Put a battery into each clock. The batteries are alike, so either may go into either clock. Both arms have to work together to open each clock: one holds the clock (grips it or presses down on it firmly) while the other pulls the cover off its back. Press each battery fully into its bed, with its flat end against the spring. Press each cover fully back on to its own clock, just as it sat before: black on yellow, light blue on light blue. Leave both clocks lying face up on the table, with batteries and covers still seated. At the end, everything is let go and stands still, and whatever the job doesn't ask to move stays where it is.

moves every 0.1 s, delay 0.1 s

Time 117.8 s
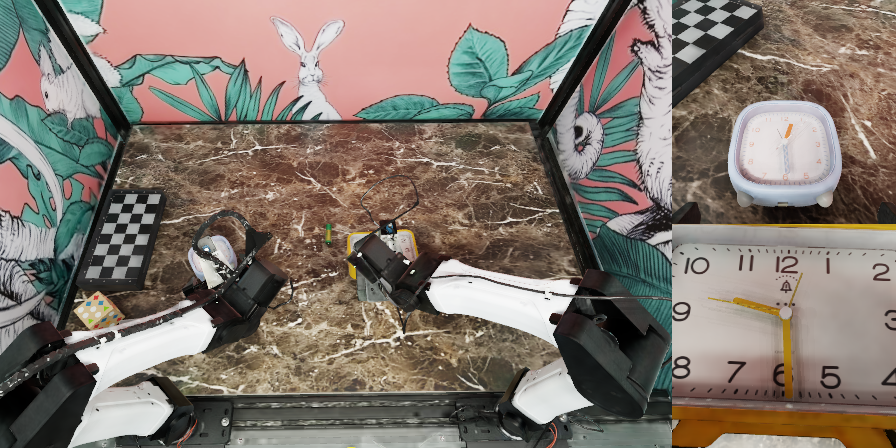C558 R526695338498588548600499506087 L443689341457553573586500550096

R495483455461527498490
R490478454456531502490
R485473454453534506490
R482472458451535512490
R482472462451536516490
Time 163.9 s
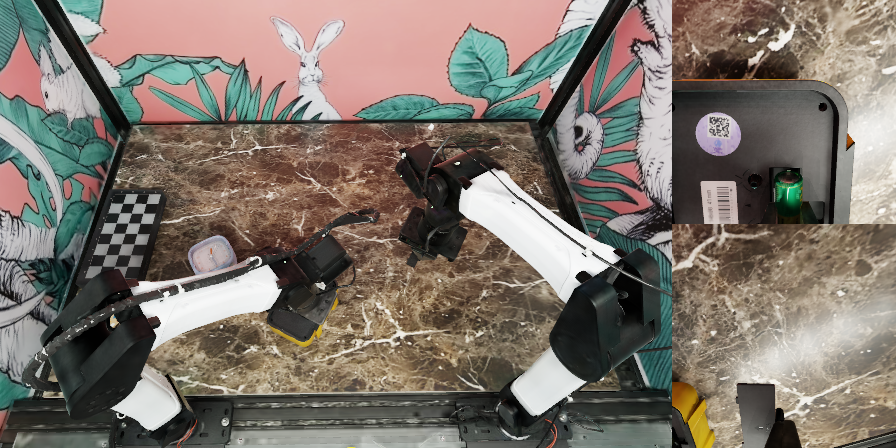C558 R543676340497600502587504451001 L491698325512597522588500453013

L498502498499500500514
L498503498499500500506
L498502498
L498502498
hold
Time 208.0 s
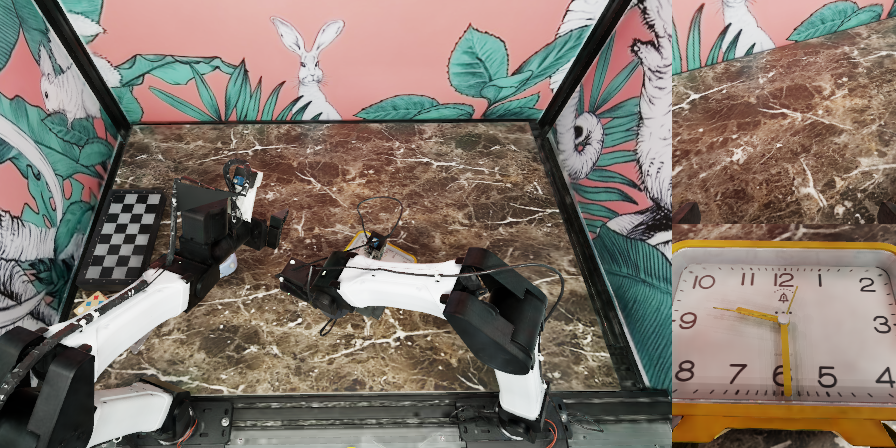C558 R518700338533577555586500448087 L467670367538544582591500457095

R505492508512498494490
R503488506508498496490
R501486505506499497490
R501486505505499497490
R500488505506499498490
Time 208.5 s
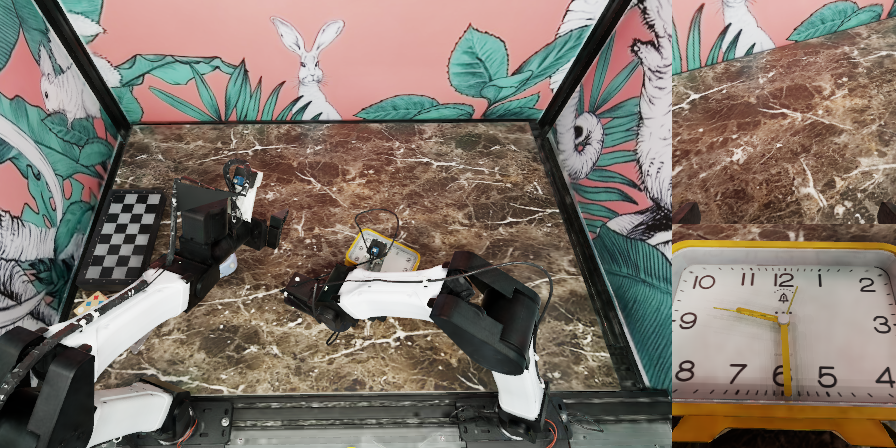C558 R520703339535570562587500451087 L467670367538544582591500457095

R498490506506499499490
R498496505506500499490
R499502504505500499490
R502503503504500498490
R503502501502500498490
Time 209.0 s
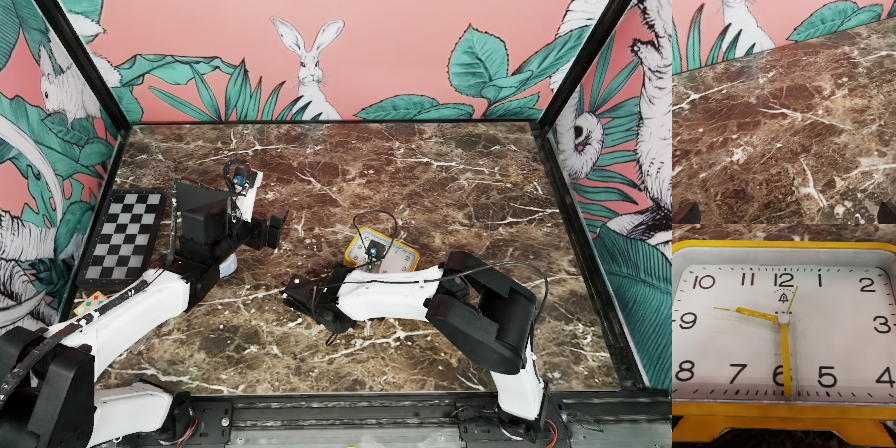C558 R520703340536567565587501451087 L467670367538544582591500457095

hold
hold
R500499500500500500514
R500499500500500500510
R500499500500500500508
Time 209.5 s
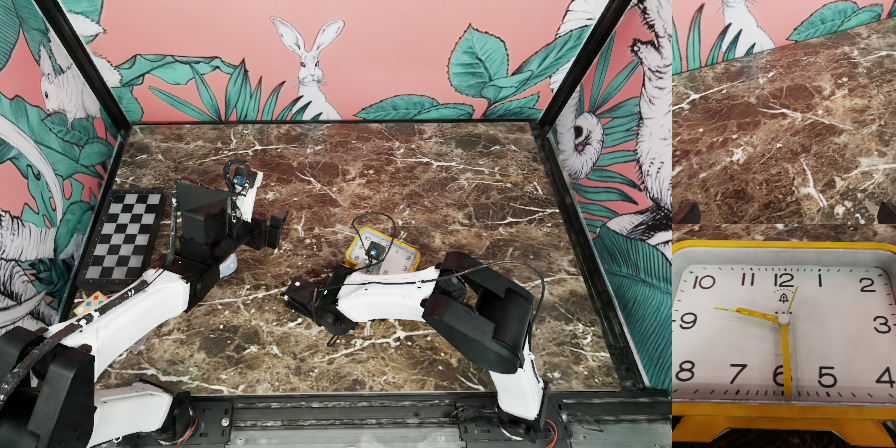C558 R520704340536566566588500452091 L467670367538544582591500457095

hold
hold
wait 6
R502498494499499498500
R504497488498499497500
R501481482498500496500
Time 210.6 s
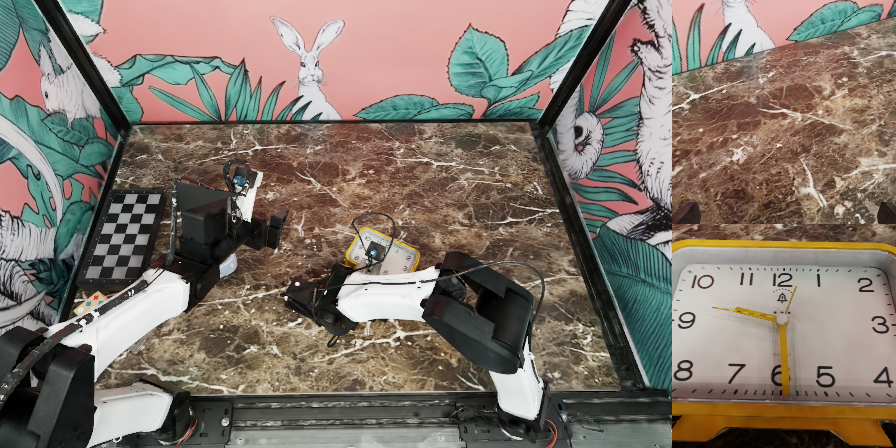C558 R521704340537566566588499452095 L467670367538544582591500457095

R499466478498501497500
R492460485500502501500
R487460493502502506500
R492472497502503506500
R497483498501502504500
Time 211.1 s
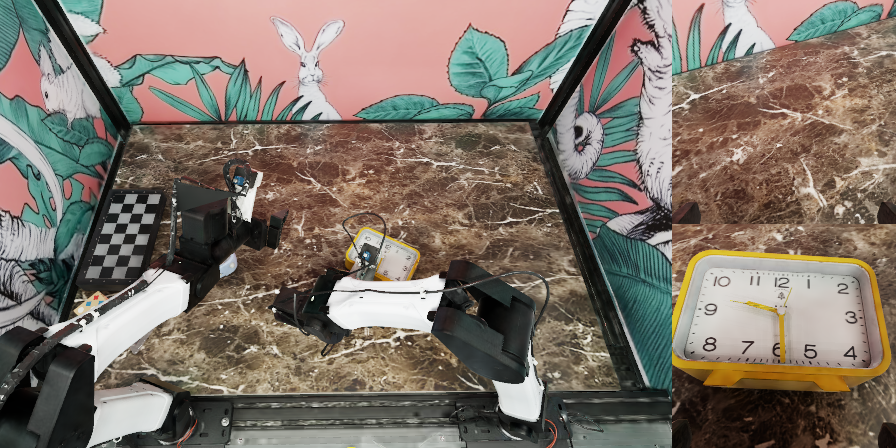C558 R518695335538565566588496453095 L467670367538544582591500457095

R506481494499502501500
R511474490499502499500
R515456486
R516441482
R510444486501501505500
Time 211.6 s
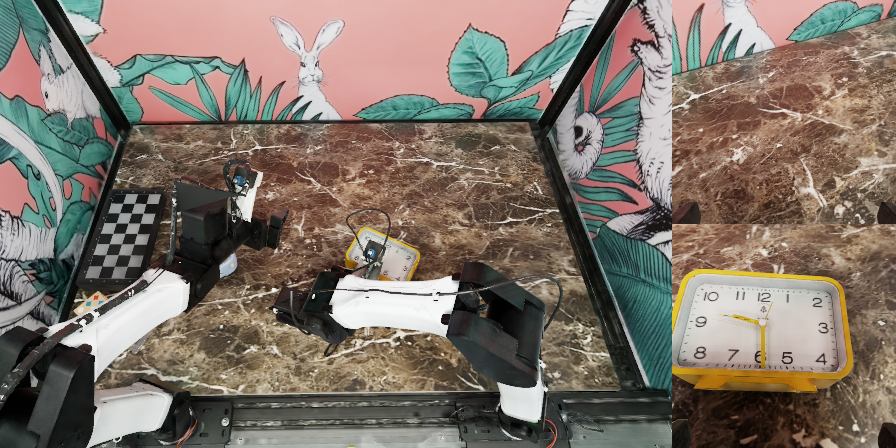C558 R521688332541564565587494452095 L467670367538544582591500457095

R505455490501501507500
R503475494500501504500
R502488496
R500493497
R499493497499501503500
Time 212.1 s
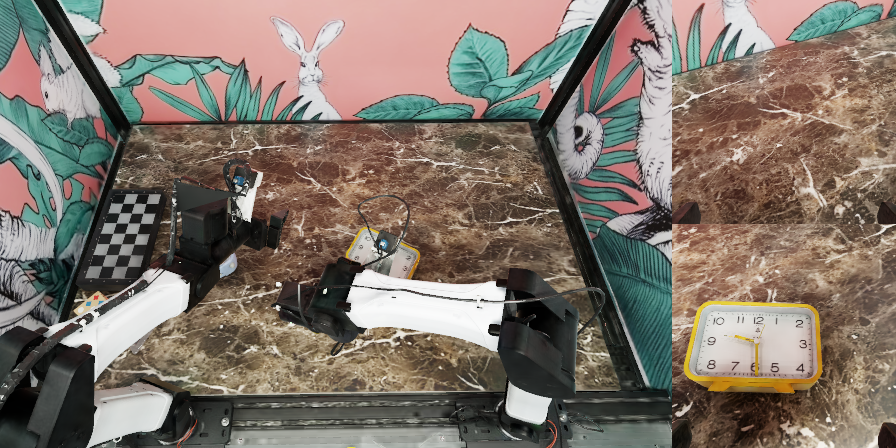C558 R523676330539564566587497452095 L467670367538544582591500457095

R498493497500500504500
R498493498500500504500
R498494498500500504500
R498496499500501503500
R499498499
